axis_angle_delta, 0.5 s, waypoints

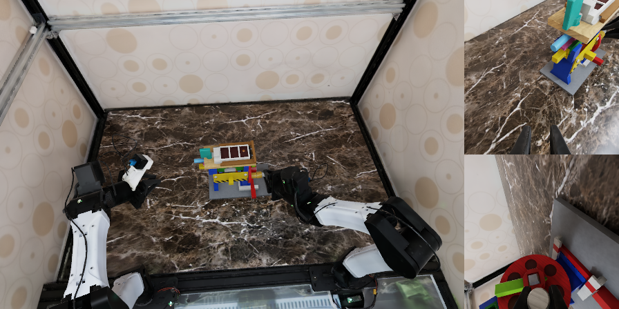R 333 -106 92, 78 36 -51, -55 0 -84, 15. L 278 253 201, 57 -63 -53, -74 -67 0, 19. Camera -113 46 927, 54 -4 -84, -7 -100 0

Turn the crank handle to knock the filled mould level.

right position: 2.8 0.6 1.7; rotation: 0.47 -0.87 0.13 3.3; gripper: 1.3
left position: 0.0 0.0 0.0; gripper: 1.9
